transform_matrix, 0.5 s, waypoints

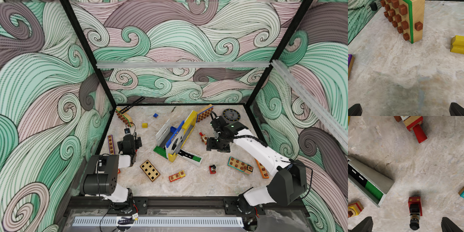R 255 -168 142, 12 13 -99, -4 -99 -13, 75. L 366 360 60, 80 32 -52, 32 -94 -9, 95. Camera -116 52 876, 65 1 -76, 0 -100 -1
right matrix: 0.992 -0.041 0.115 0.255 -0.056 -0.990 0.127 -0.168 0.109 -0.132 -0.985 0.142; gripper: 0.075
left matrix: 0.516 0.316 0.796 0.366 0.090 -0.944 0.317 0.360 0.852 -0.092 -0.516 0.060; gripper: 0.095

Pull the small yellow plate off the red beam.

right matrix: 0.786 0.614 0.072 0.237 0.588 -0.778 0.221 -0.091 0.191 -0.131 -0.973 0.138; gripper: 0.076
left matrix: 0.516 0.316 0.796 0.366 0.090 -0.944 0.317 0.360 0.852 -0.092 -0.515 0.060; gripper: 0.096
